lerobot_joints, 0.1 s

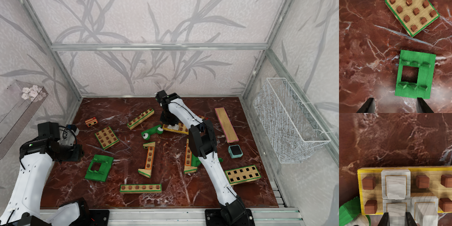R joints 29 148 139 -73 8 43, 472 -62 58, 19 -4 -98, -24 -97 0, 18. L joints 17 60 53 -60 7 16, 229 355 172, 42 1 -91, 0 -100 -1, 47. Camera -130 -57 876, 64 0 -77, 0 -100 -1
{"right_j1.pos": 29.4, "right_j2.pos": 148.2, "right_j3.pos": 138.9, "right_j4.pos": -72.6, "right_j5.pos": 7.7, "right_j6.pos": 42.7, "right_grip.pos": 20, "left_j1.pos": 17.1, "left_j2.pos": 59.5, "left_j3.pos": 53.1, "left_j4.pos": -59.8, "left_j5.pos": 6.6, "left_j6.pos": 15.7, "left_grip.pos": 50}

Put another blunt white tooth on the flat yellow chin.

{"right_j1.pos": 29.5, "right_j2.pos": 146.7, "right_j3.pos": 136.8, "right_j4.pos": -70.2, "right_j5.pos": 8.1, "right_j6.pos": 42.7, "right_grip.pos": 18, "left_j1.pos": 17.1, "left_j2.pos": 59.5, "left_j3.pos": 53.1, "left_j4.pos": -59.8, "left_j5.pos": 6.6, "left_j6.pos": 15.7, "left_grip.pos": 50}
